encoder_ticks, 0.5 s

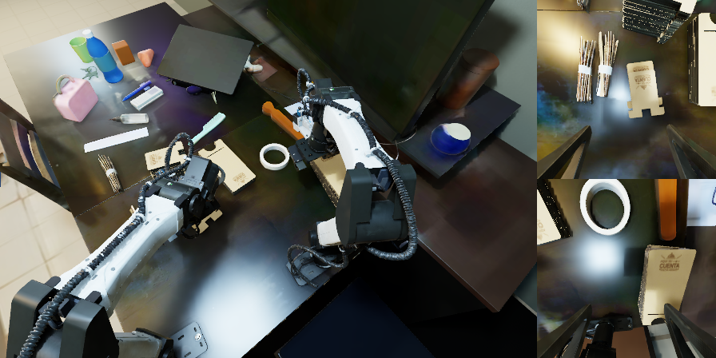R joints -26 74 63 -72 -1 -21, 207 -326 142, 12 -4 -99, -9 -100 3, 94. L joints -49 88 64 -52 -23 -55, 254 36 113, 44 8 -89, 16 -99 -1, 94. Camera -111 23 767, 45 -29 -85, -53 -85 1
1753,2884,2763,1229,2034,1814,94,1490,3045,2771,1459,1791,1422,94

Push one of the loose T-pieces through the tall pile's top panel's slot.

1543,3005,2794,1234,2041,1594,94,1421,3192,2771,1560,1733,1288,94
